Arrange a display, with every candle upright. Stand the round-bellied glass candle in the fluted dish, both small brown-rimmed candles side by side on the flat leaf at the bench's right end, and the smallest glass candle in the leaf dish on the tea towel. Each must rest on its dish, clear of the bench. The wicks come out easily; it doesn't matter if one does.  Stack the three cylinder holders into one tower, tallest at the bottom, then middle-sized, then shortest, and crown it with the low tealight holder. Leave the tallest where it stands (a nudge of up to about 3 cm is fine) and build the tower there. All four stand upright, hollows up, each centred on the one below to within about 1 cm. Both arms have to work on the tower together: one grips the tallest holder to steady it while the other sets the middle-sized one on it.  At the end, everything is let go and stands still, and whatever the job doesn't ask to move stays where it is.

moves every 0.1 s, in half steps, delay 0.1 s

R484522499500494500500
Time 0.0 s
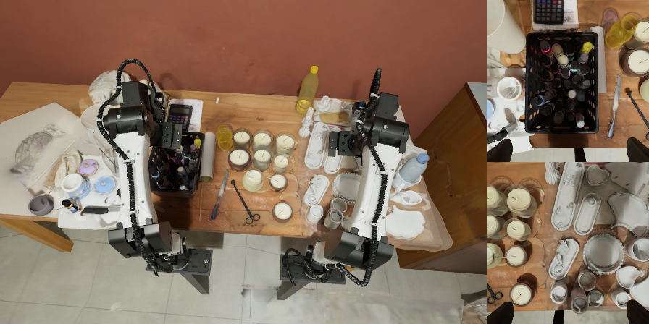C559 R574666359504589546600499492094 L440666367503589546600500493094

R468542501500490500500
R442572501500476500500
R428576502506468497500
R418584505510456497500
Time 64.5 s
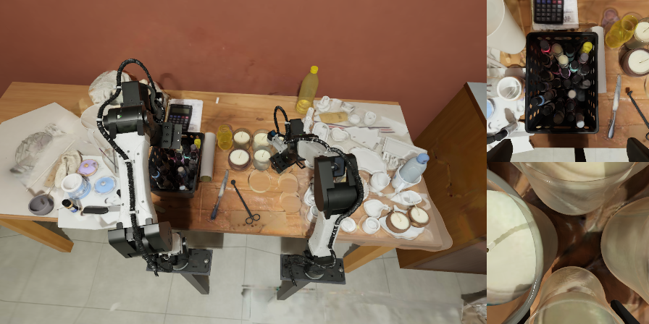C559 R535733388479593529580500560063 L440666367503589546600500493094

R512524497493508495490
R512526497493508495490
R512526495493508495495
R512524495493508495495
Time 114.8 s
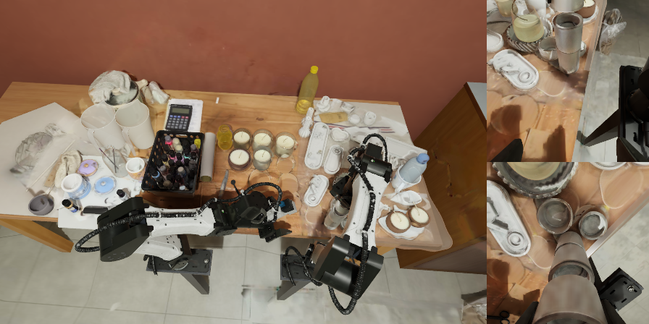C559 R579702330509599505560499420051 L534710321583553515518499402077

R508490497503502494500
R508490497503502494500
R508492497501502494500
R506492497501502494500
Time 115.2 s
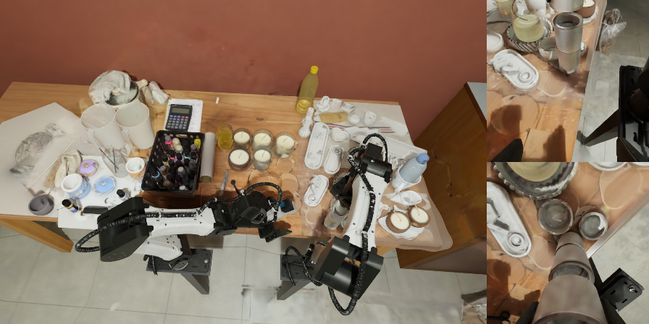C559 R579702330510599506559499420051 L534710321583553515518499402077

R506492497501502494500
R506492497501502494500
R506492497501502494500
R506492497501502494500
R506492497501502494500
R506494497
R504496500
R502496500
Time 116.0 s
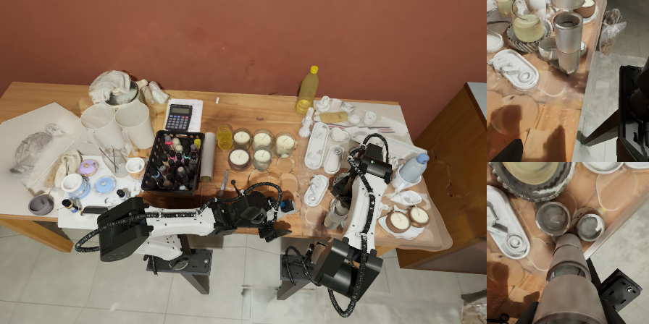C559 R579702329512599506559498419051 L534710321583553515518499402077

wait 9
R500508502
R498520500502500502500
R496530498
R496540496
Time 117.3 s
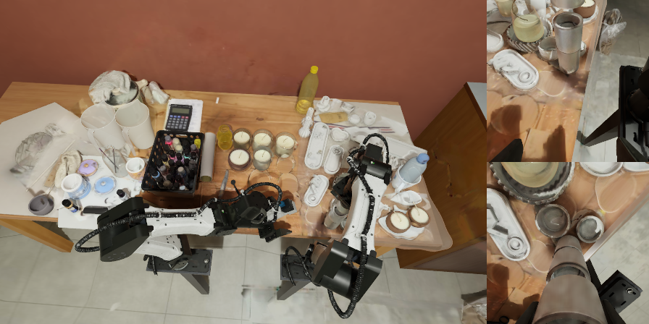C559 R579703329513599507558498419051 L534710321583553515518499402077

R498532498
R498520502
R498512502
R498512500
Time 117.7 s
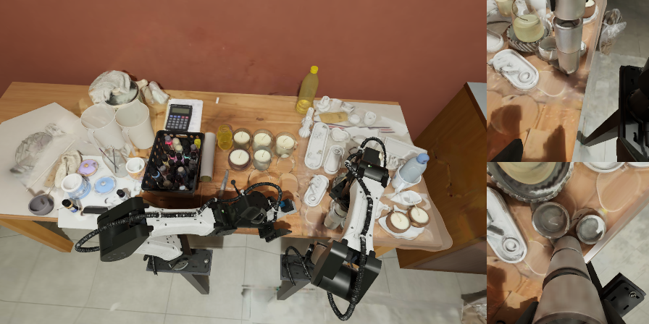C559 R579705329513599507558498419051 L534710321583553515518499402077

R498512498
R496512498
R496512496
R496512496
R496512496
R496512496
R496512496
R496512496
R496512496
